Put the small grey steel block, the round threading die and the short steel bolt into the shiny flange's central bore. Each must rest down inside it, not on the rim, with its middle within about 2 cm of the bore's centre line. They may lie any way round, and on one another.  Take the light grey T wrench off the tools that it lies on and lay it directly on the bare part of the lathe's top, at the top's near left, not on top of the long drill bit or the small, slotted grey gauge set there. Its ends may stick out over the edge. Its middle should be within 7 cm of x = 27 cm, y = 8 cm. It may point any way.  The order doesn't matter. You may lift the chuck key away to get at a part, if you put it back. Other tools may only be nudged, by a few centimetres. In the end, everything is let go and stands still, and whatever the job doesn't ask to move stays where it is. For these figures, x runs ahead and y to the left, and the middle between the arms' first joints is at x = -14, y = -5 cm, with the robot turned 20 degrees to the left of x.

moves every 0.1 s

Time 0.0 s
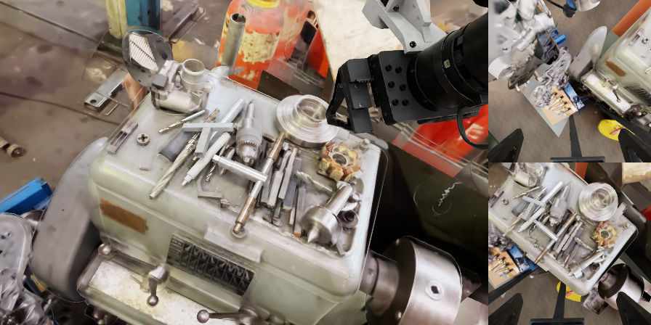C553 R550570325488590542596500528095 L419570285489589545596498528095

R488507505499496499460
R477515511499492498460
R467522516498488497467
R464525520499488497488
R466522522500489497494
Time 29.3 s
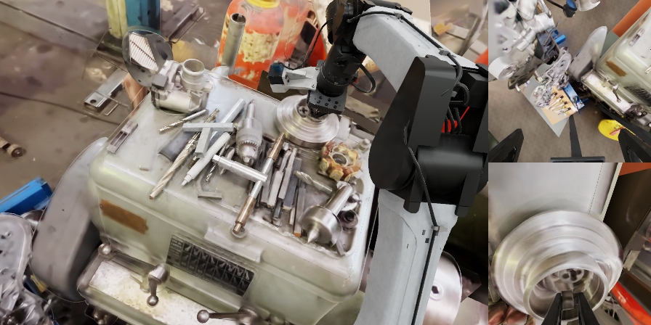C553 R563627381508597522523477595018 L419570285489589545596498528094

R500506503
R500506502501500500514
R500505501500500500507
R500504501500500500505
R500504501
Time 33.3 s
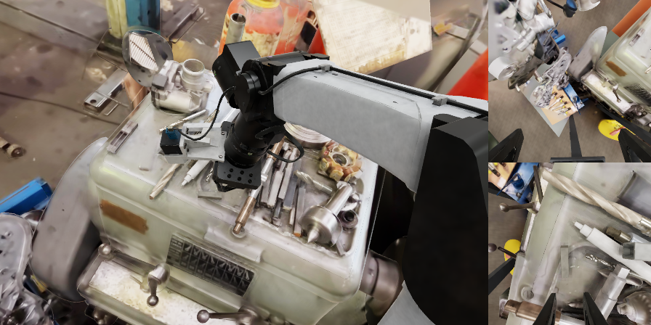C553 R515628334484599507505494600028 L419570285489589545596498528094

R492506497
R492505497499498502500
R493503497
R494500497
R494497497
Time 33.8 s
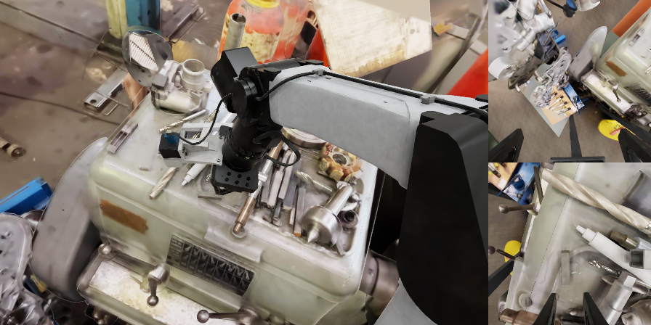C553 R514631334483598506504495600028 L419570285489589545596498528094

R494497497
R495497497
R495497497
R497497498
R499497499
R500497500
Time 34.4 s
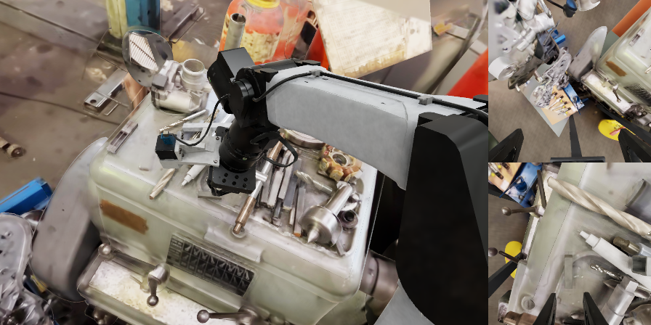C553 R513630333482598506503495600028 L419570285489589545596498528094

R500497500
R500497500
R500497500
R500497500
R500497500
R500497500
R500497501
R500498501
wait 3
R500505497
R500511493
R500516493
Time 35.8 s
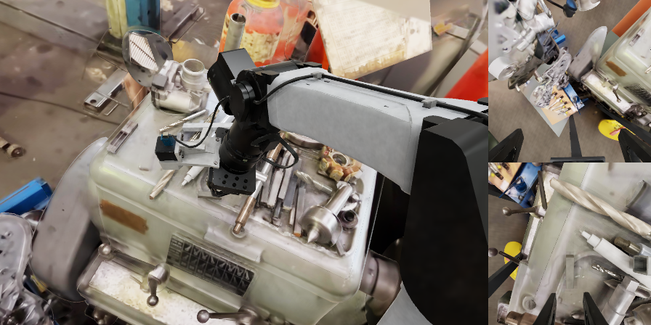C553 R513630332482598506503494600028 L419570285489589545596498528094

R499519495
R497517501
R497518503
R498516502
R499518500
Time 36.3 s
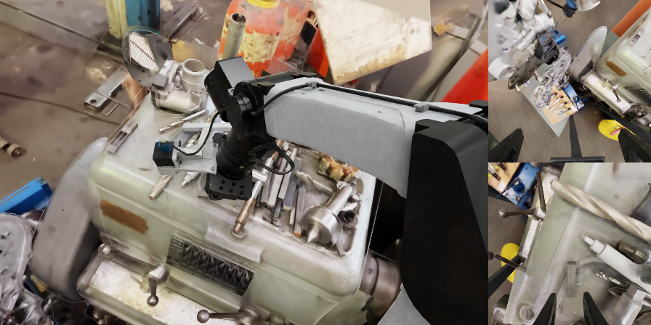C553 R512633332481598508502492600028 L419570285489589545596498528094

R500520499
R500522499497501498500
R500521499497501498500
R500520500498501498500
R499518500498501498500
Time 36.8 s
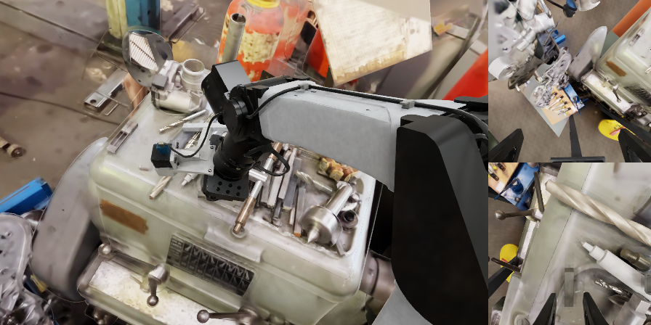C553 R511635333481598508502492600028 L419570285489589545596498528094

R500517500498501498500
R502516499497501498500
R502515499497501498500
R502513499498501498500
R502513499498501498500
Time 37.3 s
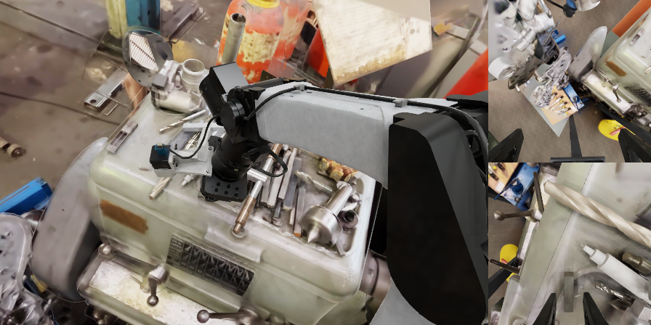C553 R510636333481598508502492600028 L419570285489589545596498528094

R502513499498501498500
R503511498
R503508498
R502504499
R502502500
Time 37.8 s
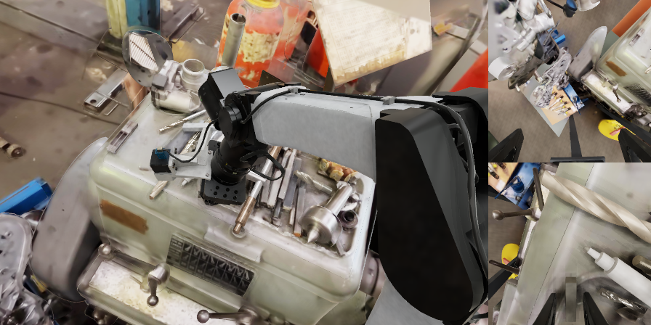C553 R511639333482598506503494600028 L419570285489589545596498528094

hold
hold
hold
hold
hold
R500500499500500500471
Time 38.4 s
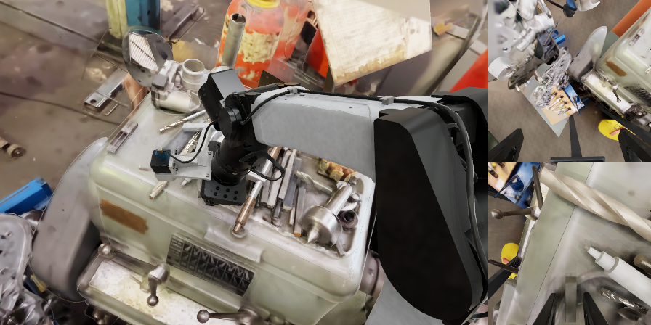C553 R511640333483598506503494600020 L419570285489589545596498528094

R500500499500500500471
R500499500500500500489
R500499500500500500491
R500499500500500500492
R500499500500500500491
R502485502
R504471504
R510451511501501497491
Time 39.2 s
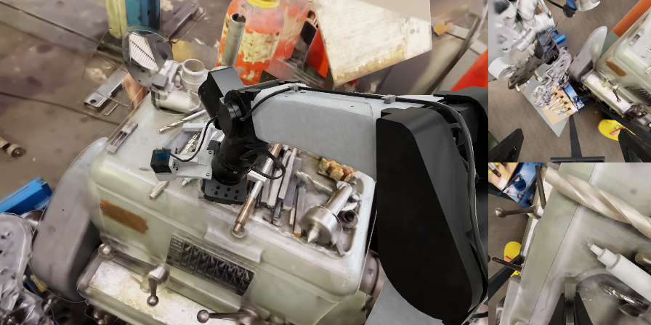C553 R511639332483598505503496600009 L419570285489589545596498528094

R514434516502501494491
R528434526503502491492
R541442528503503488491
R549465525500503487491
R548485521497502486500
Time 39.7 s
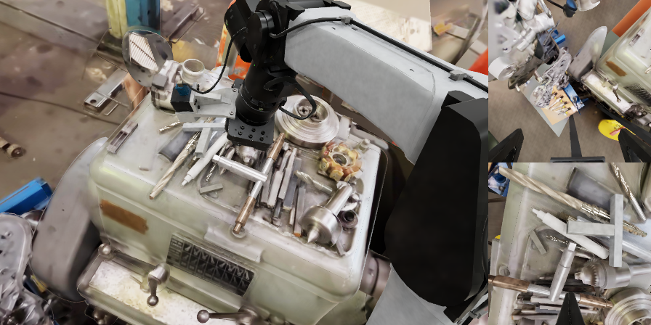C553 R521615347492599514508487599000 L419570285489589545596498528094

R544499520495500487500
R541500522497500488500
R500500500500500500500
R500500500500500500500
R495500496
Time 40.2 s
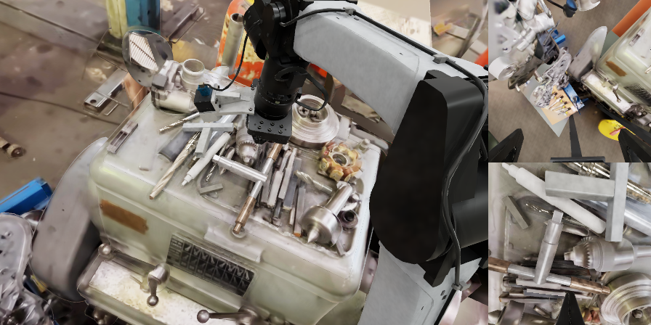C553 R529619350502600508509491599000 L419570285489589545596498528094

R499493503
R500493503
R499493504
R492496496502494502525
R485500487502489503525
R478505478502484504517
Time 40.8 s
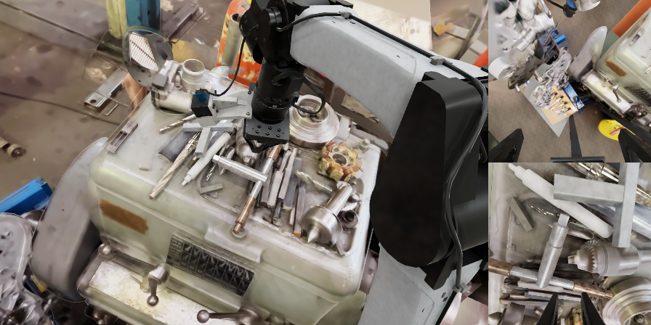C553 R528620348501600508505492600024 L419570285489589545596498528094

R473505474503482505500
R472501479504483505500
R476500486505485506500
R481501491504486505500
R485501492504487505500
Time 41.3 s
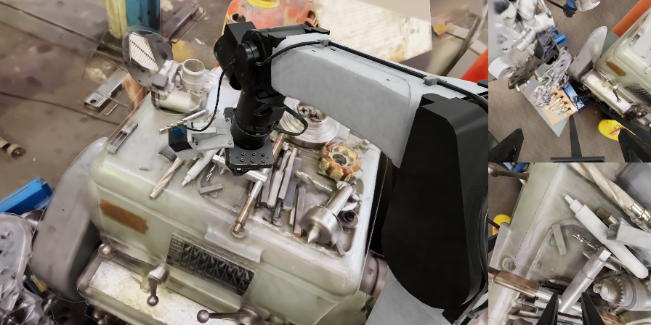C553 R520625339497600507487492599024 L419570285489589545596498528094

R487500494503488505500
R488497495503490504500
R489497497503490504500
R490499497503489504500
R492501496503488504500
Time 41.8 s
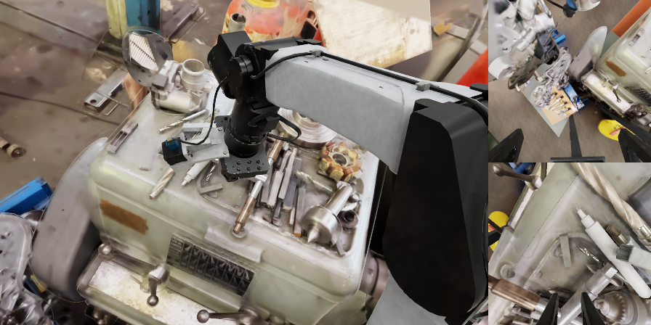C553 R518627338494600508476491597024 L419570285489589545596498528094

R492501496503487504500
R492498497503489504500
R492494499503492504500
R494493499502495504500
R495492499502497503500
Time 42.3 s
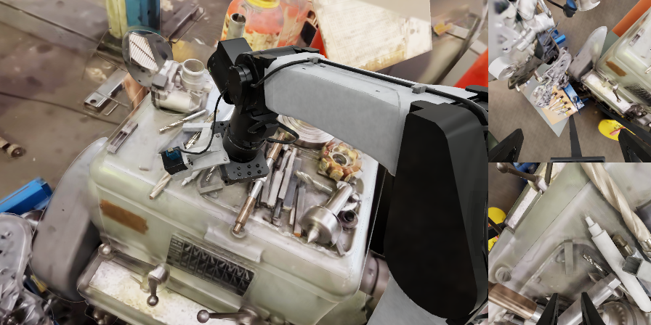C553 R517629338492599508469490594024 L419570285489589545596498528094

R496492498502497503500
R496493498502498502500
R496494498501498502500
R497497499
hold
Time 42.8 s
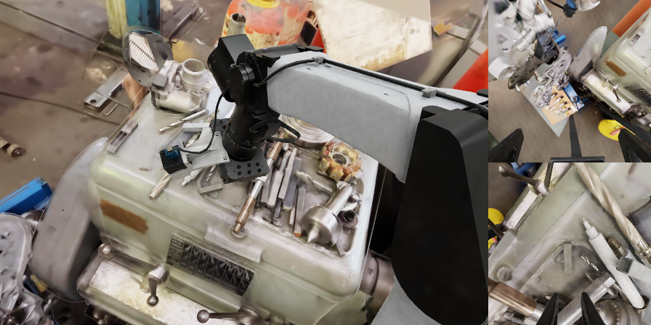C553 R516627337490599509467488594024 L419570285489589545596498528094

hold
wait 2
R502503495499500499500
R503506491499500498500
R502512492
R501516496
